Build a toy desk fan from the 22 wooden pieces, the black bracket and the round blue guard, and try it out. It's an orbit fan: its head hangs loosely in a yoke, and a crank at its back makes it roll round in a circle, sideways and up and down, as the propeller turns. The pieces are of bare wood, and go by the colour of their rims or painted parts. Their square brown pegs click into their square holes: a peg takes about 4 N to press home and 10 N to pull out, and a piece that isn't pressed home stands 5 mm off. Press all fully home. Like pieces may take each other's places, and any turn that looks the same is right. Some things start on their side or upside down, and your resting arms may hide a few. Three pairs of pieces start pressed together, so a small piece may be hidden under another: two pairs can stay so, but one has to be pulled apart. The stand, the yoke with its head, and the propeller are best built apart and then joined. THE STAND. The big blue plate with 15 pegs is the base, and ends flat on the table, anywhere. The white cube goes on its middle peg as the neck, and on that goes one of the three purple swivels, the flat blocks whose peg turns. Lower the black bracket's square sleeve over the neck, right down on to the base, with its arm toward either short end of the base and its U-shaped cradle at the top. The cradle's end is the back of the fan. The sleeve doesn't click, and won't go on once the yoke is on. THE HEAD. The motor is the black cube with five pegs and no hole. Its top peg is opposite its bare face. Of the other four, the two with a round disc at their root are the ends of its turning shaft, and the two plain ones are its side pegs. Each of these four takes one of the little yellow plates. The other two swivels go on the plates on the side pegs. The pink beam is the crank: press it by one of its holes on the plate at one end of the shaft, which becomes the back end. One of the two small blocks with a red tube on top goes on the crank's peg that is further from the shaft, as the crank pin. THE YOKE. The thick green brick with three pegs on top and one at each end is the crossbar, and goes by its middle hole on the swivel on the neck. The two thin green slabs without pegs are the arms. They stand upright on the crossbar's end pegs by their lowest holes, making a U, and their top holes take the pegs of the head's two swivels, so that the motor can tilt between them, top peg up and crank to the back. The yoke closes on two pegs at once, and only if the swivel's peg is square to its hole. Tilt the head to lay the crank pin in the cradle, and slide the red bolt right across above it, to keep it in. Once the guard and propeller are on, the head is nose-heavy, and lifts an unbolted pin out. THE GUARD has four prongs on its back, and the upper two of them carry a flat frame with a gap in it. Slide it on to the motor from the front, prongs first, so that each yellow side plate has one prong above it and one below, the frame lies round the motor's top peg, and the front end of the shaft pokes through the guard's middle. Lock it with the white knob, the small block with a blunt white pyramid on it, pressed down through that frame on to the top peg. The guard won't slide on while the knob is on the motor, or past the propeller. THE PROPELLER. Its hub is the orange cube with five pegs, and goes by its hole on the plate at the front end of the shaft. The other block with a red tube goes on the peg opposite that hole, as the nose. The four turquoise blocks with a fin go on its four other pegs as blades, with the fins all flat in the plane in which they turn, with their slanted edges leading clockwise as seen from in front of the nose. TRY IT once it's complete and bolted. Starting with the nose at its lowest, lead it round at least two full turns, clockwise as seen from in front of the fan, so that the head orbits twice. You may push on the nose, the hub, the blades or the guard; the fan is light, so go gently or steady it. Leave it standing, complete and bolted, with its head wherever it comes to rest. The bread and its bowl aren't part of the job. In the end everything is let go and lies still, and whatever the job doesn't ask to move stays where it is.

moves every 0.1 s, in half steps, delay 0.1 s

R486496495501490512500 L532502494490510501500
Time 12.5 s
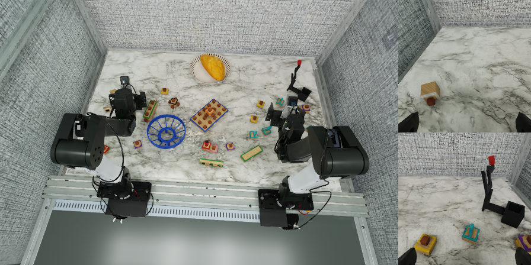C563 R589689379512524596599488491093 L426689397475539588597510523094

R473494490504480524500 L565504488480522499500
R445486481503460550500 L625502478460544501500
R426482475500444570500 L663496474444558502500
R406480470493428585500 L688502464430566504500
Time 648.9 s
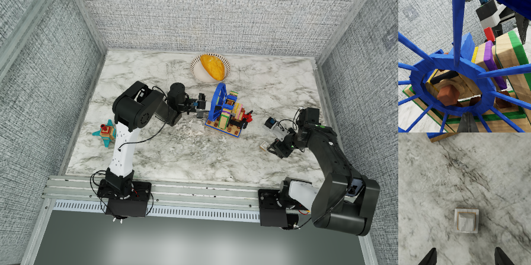C563 R576703341467592522562503578054 L522687374600503493493548413000

R479550523498508500500
R482548529500510500500
R488538533504510498500
R492522533508510497500
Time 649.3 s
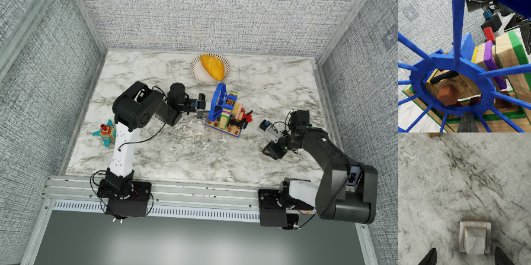C563 R573710342467592519563507577054 L522687374600503493493548413000

R496514528508508497500
R497508522506506498500
R499506516504504498500
R499504510
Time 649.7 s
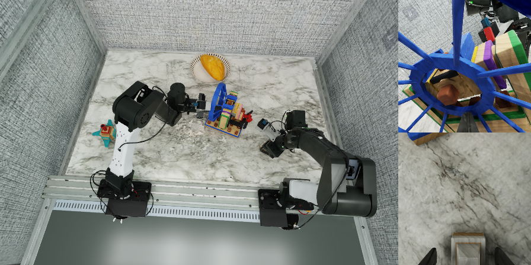C563 R572712345468592522565505576054 L522687374600503493492548413000

R500504506
R500504504502502500460
R498504504502502500460
R498504504500502500466
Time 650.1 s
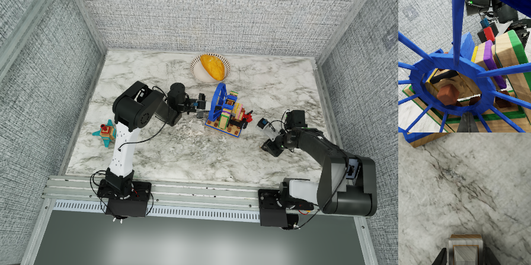C563 R572712345468592523566504575030 L522687374600503493492548413000

R498504502500500500471
R500504500500500500471
R500504500500500500471
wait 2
R500488500
R500474500
R513420517502500496490
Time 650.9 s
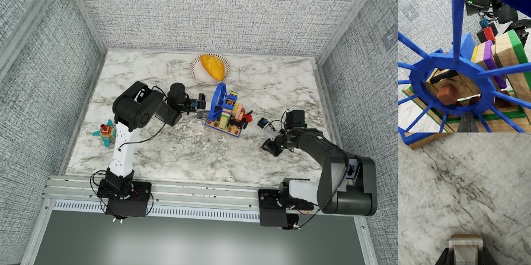C563 R572712346468592523566504575030 L522688374600503493492548413000

R526366534506502494490
R540320558511500491490
R549312551509496489490
R524326539499482490490
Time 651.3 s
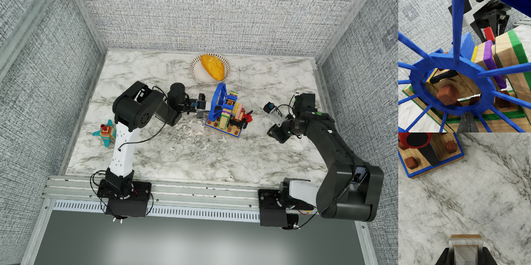C563 R577687357472590533568494573030 L522688374600503493492548413000

R496340530492470493490
R431374524486454499490
R377402518482442505490
R332450501479440511490
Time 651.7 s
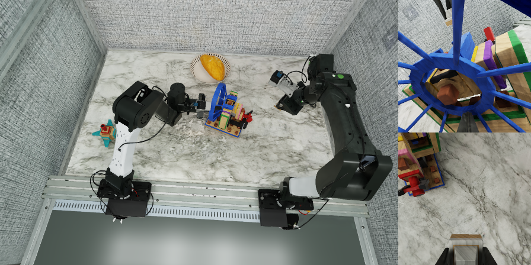C563 R570663369470591529552491585030 L522688374600503493492548413000

R319482493477446515490
R345510492481466513490
R372518504487484511490
R417512513495500508490
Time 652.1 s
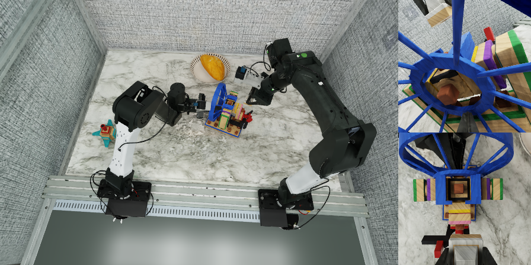C563 R545664369462592510529501596030 L522688374600503493492548413000

R443500524503506508490
R473488524505506508490
R489482519506506506490
R497482512504504504490
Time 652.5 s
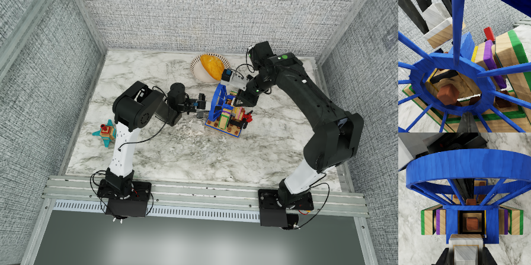C563 R536668371460591508529505596030 L522688374600503493492548413000

R497482510
R499482508
R499482508
R498486506
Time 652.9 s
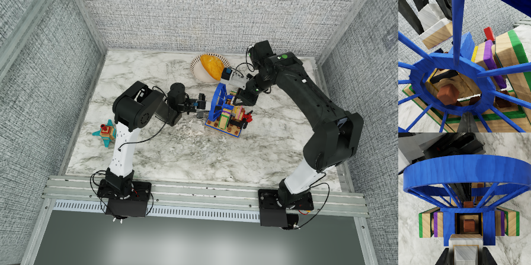C563 R536666372459591510530503595030 L522688374600503493492548413000

R500492502
hold
hold
R502502496
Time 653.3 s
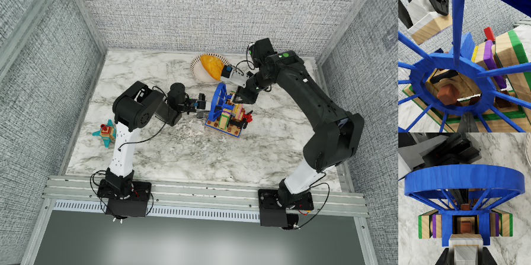C563 R535665373459590511530502595030 L522688374600503493493548413000

R500502496
hold
hold
hold
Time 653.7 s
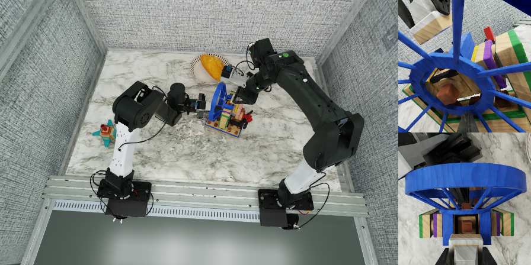C563 R535665372459591510530503595030 L522688374600503493493548413000

R496502504498498500490
R493504508494498498490
R489506511
R488510507
R490510499
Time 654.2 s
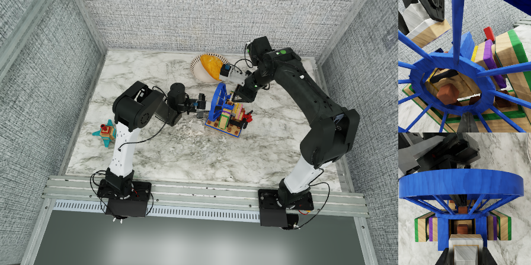C563 R535666374460591508530505595030 L522688374600503493493548413000

R486506499
R484508501
R484510503
R486508507
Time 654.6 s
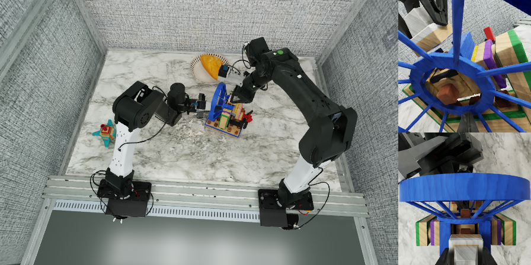C563 R533668374460591507530506595030 L522688374600503493493548413000

R490504507
R492502506
R494500506
R494500504
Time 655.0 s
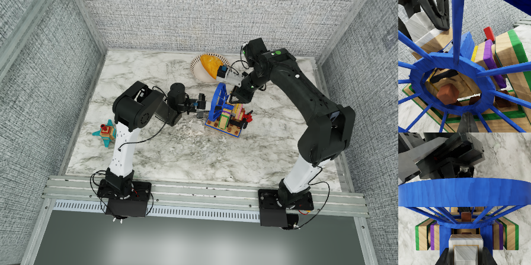C563 R532668374460591507530507595030 L522688374600503493493548413000

R496500504
hold
hold
hold
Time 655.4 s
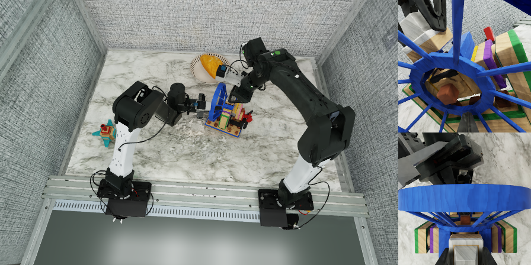C563 R532668375459591508530505595030 L522688374600503493493548413000

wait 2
R500502498
R500502496
R500504496
R500506496
R502506496
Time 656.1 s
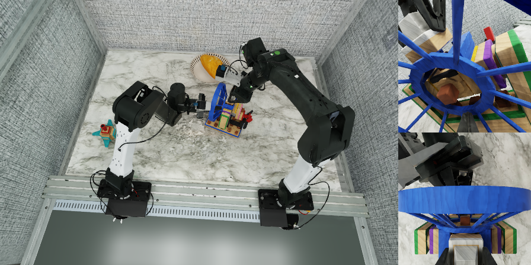C563 R531668375459591508530505595030 L522688374600503493493548413000

R502504496
R502504496
R502504496
R502504496
R502504496
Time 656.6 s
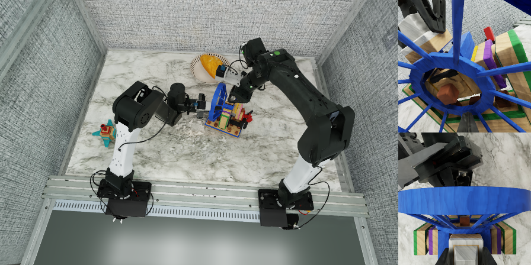C563 R531668375459591508530505595030 L522688374600503493493548413000

R502502496
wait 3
R498496498
R496494500
R498494500
R498496500
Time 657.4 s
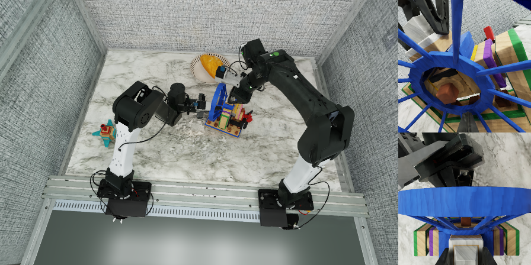C563 R531669374459591507530506595030 L522688374600503493492548412000

R500496502
R500496502
R500496502
R500496502
R500496502
R500496502
R500496502
R498496502
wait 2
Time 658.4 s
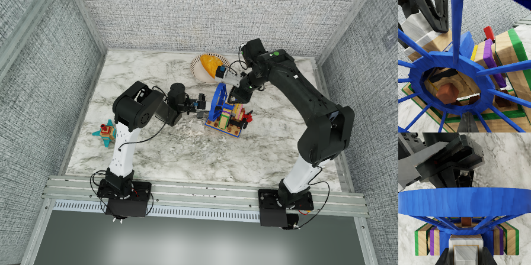C563 R531668374459591508530505595030 L522688374600503493492548412000

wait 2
R500504500
R500508500
R498510500
R500510500
R500510500
R500512500
R500512500
R500512500
R502510500
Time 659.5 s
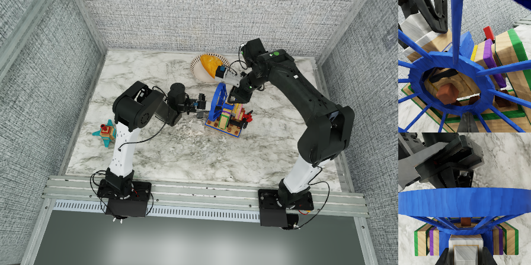C563 R531669375460591508530505595030 L522688374600503493492548412000

R504506500
R504502500
R502500498
R502500500
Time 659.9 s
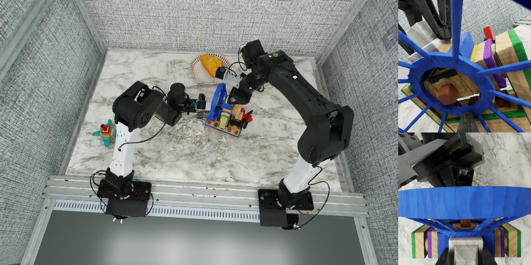C563 R531670375460591507530505595030 L522688374600503493492548413000

hold
hold
R502502498
hold
R502502498
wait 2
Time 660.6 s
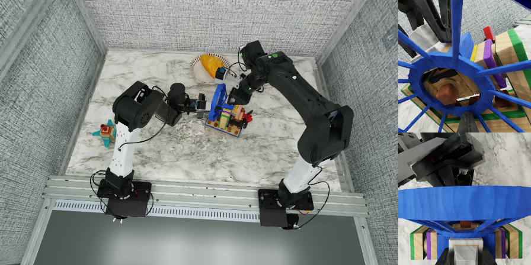C563 R531671375460591507530506595030 L522688374600503493493548413000

hold
hold
R500498498500500500514
R500498498500500500512
R500498498500500500511
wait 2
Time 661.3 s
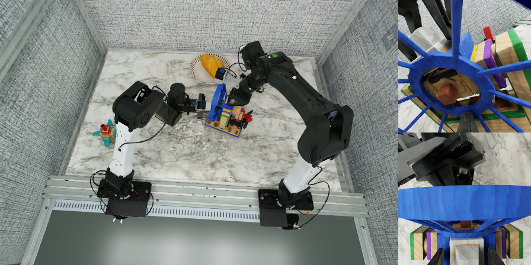C563 R531671374460591507530506595041 L522688374600503493493548413000

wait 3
R502482500
R502466500
R504448500
R504440504
R506460500
R506484496
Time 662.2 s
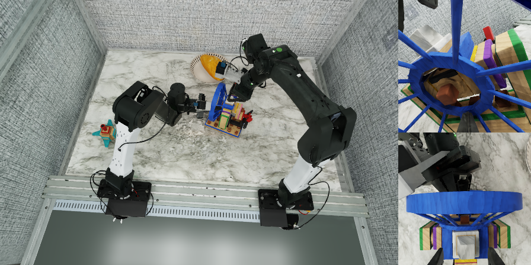C563 R531663375459591510530503595041 L522688374600503493493548413000

R506504496494500498500
R504506500
R502504504496500498460
R502504504496500498460
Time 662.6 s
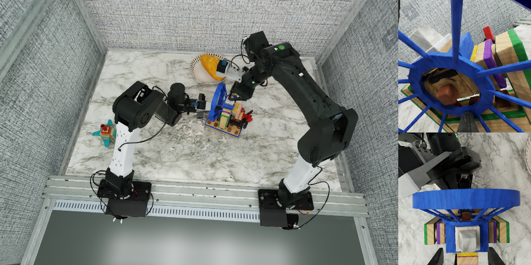C563 R532661374459591509530504595030 L522688374600503493493548413000

R502504504498498500482
R500504504
hold
hold
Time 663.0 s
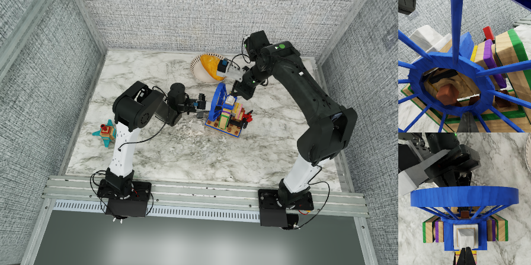C563 R532662375460591508530505595000 L522688374600503493493548413000

R496506500
R496508500
R498510500
R498514498
R500516498
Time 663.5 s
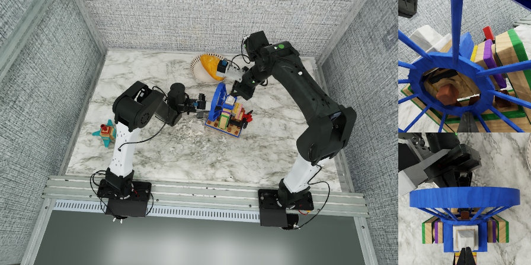C563 R532662375460591507529505595000 L522688374600503493493548413000

R502512498
R498506498
R496502498
R498502500
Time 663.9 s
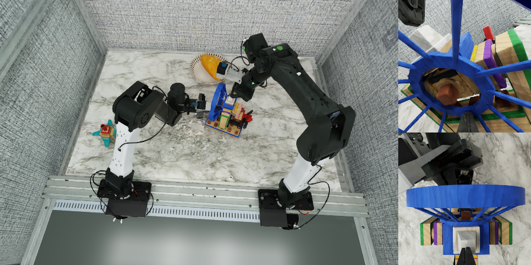C563 R532664374460591506529506595000 L522688374600503493493548413000

R500500502
R498502500
R498504498
R496506498
R496510498
R496510498
